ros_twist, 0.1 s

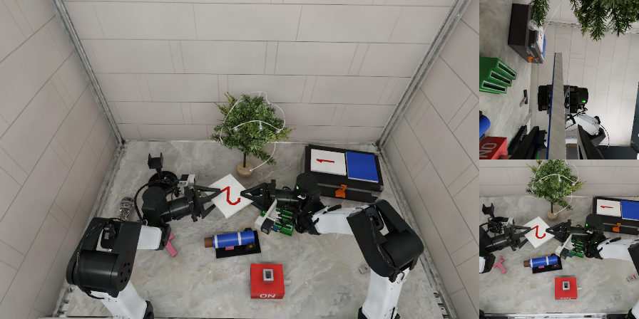R 339 32 203, 12 99 -2, -7 -1 -100, 9. L 335 114 200, 37 -93 0, 8 3 100, 40. Camera -129 54 922, 65 -1 -76, 0 -100 1

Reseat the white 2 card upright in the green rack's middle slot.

right_twist: {linear: {x: 0.000, y: 0.000, z: 0.000}, angular: {x: 0.00, y: 0.00, z: 0.00}}
right_gripper: {position: 0.000}
left_twist: {linear: {x: -0.001, y: 0.001, z: -0.005}, angular: {x: 0.00, y: 0.00, z: 0.00}}
left_gripper: {position: 0.039}
